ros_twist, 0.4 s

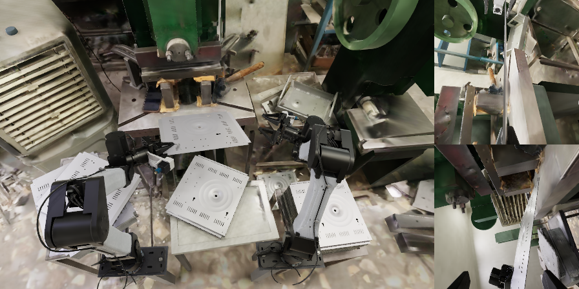R 458 -212 127, 52 85 -3, -21 9 -97, 66. L 349 135 154, 52 -82 -25, -39 2 -92, 2. Camera -123 0 880, 54 -3 -84, -4 -100 1

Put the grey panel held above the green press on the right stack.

right_twist: {linear: {x: -0.001, y: 0.000, z: 0.000}, angular: {x: 0.00, y: 0.00, z: 0.00}}
right_gripper: {position: 0.065}
left_twist: {linear: {x: 0.013, y: 0.012, z: -0.027}, angular: {x: -0.03, y: -0.18, z: -0.18}}
left_gripper: {position: 0.000}
